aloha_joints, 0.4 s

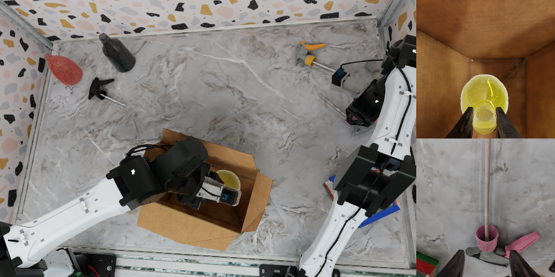R joints -23 147 141 -91 -7 -72, 432 -466 52, -5 17 -98, 75 -65 -15, 53. L joints -55 111 93 -47 18 49, 220 -106 139, -2 -51 -86, -95 28 -14, 25. Camera 146 -210 844, 27 18 -95, 4 -98 -17
[-0.957, 1.930, 1.620, -0.829, 0.317, 0.855, 0.27, -0.408, 2.560, 2.458, -1.591, -0.128, -1.262, 0.58]

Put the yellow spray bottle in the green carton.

[-0.958, 1.942, 1.613, -0.821, 0.327, 0.855, 0.00, -0.408, 2.560, 2.458, -1.591, -0.128, -1.262, 0.58]
